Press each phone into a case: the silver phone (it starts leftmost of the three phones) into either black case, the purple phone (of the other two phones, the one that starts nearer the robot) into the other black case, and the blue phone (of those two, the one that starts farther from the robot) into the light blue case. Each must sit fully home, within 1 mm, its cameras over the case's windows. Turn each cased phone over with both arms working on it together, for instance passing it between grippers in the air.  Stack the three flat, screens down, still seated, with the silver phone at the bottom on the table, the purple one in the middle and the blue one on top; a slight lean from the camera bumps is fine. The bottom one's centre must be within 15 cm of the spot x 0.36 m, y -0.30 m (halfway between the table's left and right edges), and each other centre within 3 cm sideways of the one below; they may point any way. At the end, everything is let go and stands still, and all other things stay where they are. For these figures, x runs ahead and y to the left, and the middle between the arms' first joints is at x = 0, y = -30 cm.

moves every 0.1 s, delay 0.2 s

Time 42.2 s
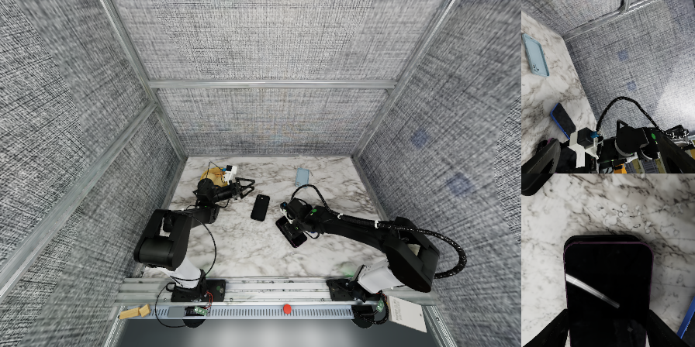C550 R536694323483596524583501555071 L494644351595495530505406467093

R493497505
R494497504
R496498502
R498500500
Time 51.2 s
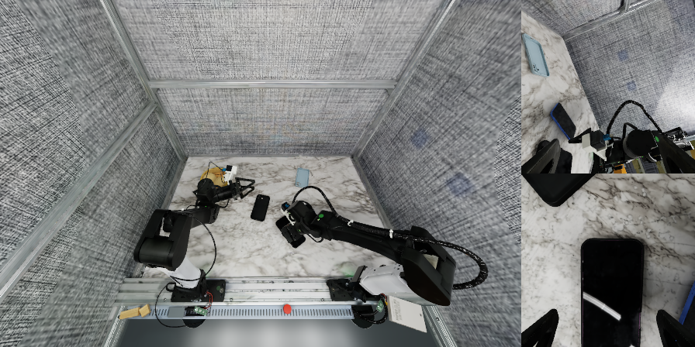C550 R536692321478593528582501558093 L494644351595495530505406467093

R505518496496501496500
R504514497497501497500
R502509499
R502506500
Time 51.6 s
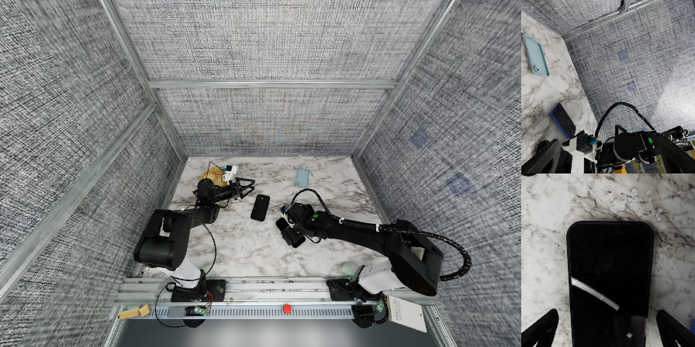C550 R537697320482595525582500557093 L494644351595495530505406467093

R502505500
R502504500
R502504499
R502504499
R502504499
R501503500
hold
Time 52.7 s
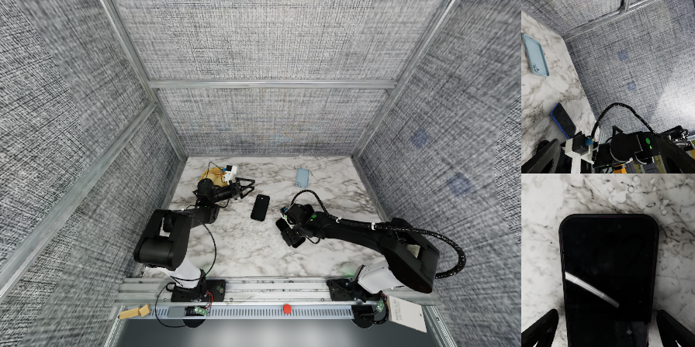C550 R537698319484596524582500557093 L494644351595495530505406467093

R500500500500500500460
R500500500500500500476
R500500500500500500478
R500500500500500500478
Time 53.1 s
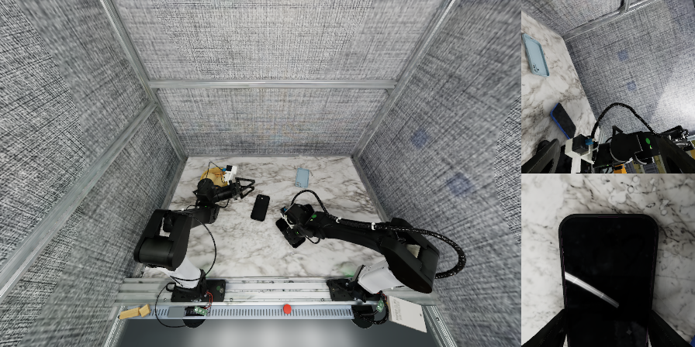C550 R537698319484596524582500557074 L494644351595495530505406467093

R500500500500500500478
R500494500
R500489501
R499477502500503505490
R497466504500506511490
R493454508501512523490
R486446512503517533490
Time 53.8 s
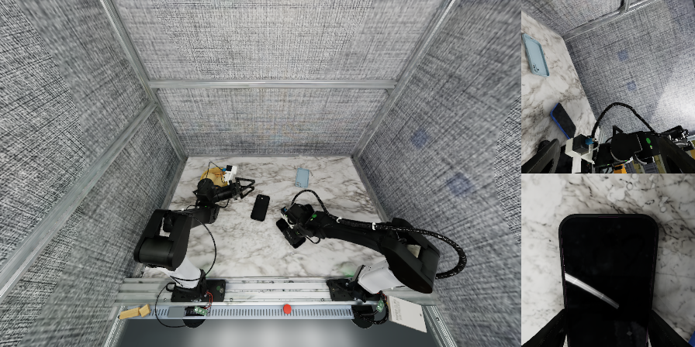C550 R539697319484596522584502555074 L494644351595495530505406467093

R482444514502519539490
R480447514501518542490
R475447518500516545490
R471442521501514548490
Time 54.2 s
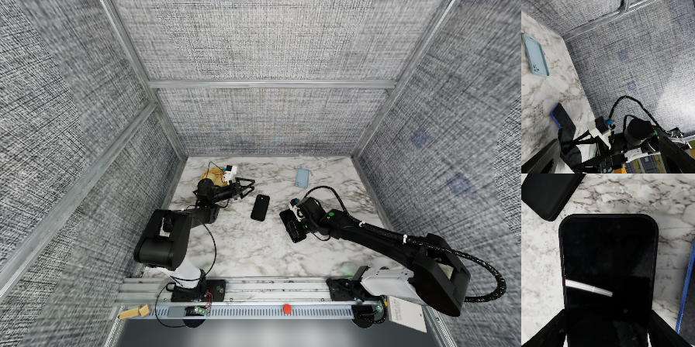C550 R538684322461588529589527537074 L494644351595495530505406467093

R467436524502510551490
R465430526504507553490
R464425528505503554490
R464420528507500554490
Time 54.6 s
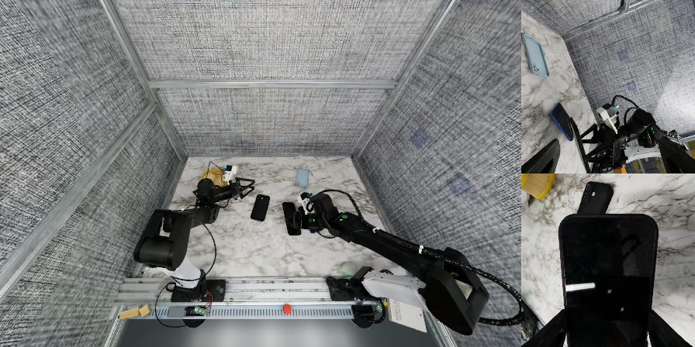C550 R534674329433566536573566515074 L494644351595495530505406467093

R465420526508495552490 L504500503499501499500
R467423522510491549490 L508500505497501499500
R472429516511488544490 L522500512496502498500
R477431511514486539490 L534500519495502498500
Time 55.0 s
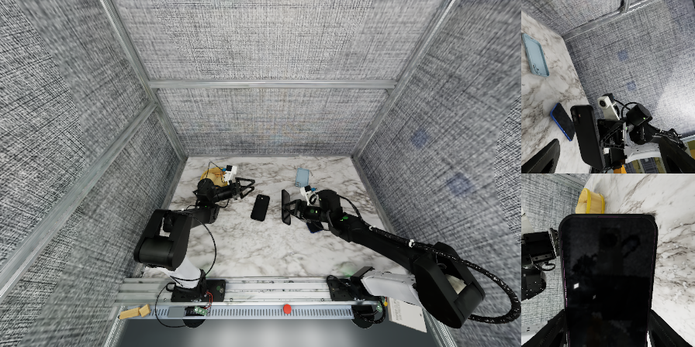C550 R527665336416538538544589509074 L494644351595495530505406468093

R482436505516486533490 L541502518493502497500
R487441500517487527490 L540503515492501498500
R490447497518489521490 L529504510493499498500
R492452496517492516490 L520504507494498499500
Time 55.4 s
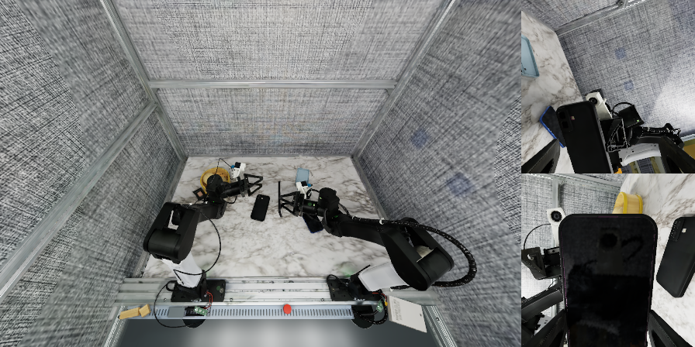C550 R521658341405511530514599509074 L507643355597493525500404471093

R495457496516494512490 L510505506495498500500
R497462498515496509490 L505504506496498500500
R498466498515497507490 L504504506497498500500
R498470500514498506490 L504504505
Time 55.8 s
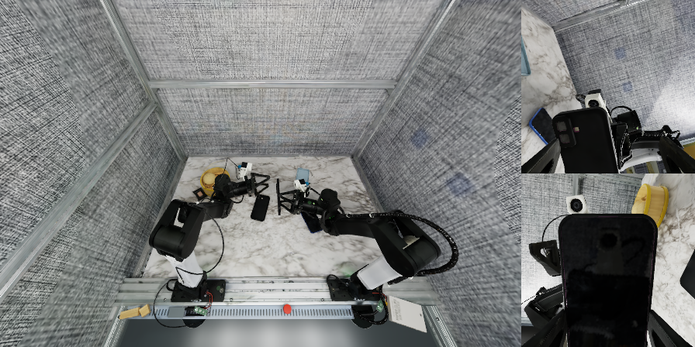C550 R520654340404503527506599512074 L510643355596493526500404473093

R498472501513499505490 L504504504
R498474501512499505490 L504504504
R499480501509500504490 L503504503
R500487500506500502490 L502503503
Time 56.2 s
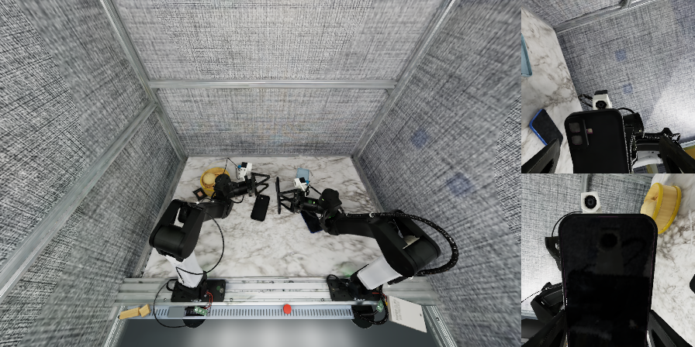C550 R519649340403498525503598518074 L510643355596493527500404474093

R500494499503500501490 L501501501
R500497500
R501498500
hold
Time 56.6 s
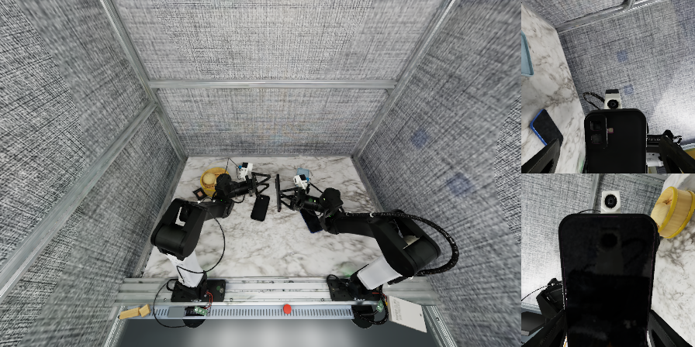C550 R519647340403495524500597523074 L511644356596493527500403475093

hold
L502499498500502500500
L505499495
L513499488499505500500
L520500482498506500500
L520500481498506500500
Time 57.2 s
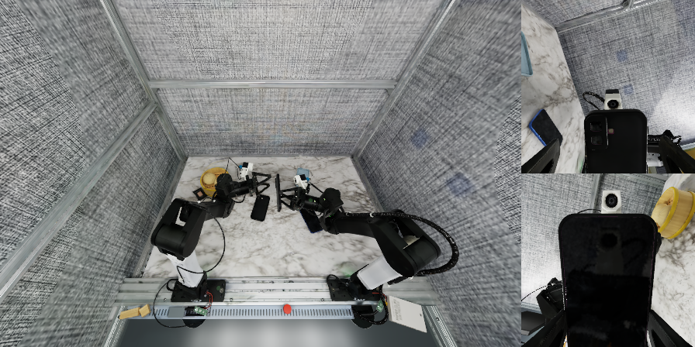C550 R519647340403495524500597523074 L512644355596493526500403475093

L517499483499505499500
L509498489
L504498493500502499500
L501498496
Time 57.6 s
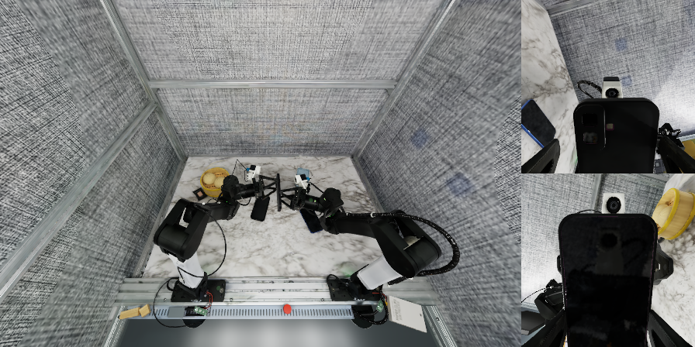C550 R519646340403494524500597524074 L519644350598494519498403478093

L499498497
L499498497
L499498497
L499498497
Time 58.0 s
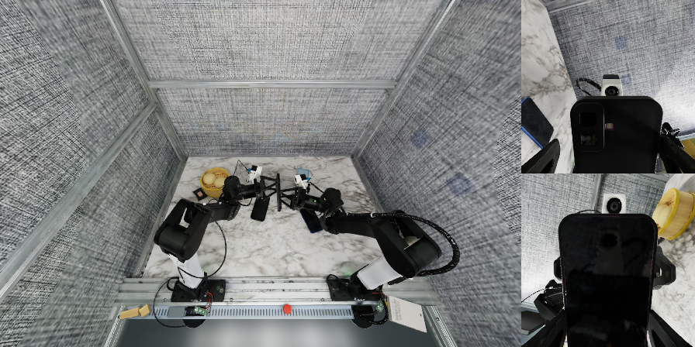C550 R519646340403494524500597524074 L519644350598494519498402478093

L499498497
L499499497
L499500497
L499501498
L499501498
hold
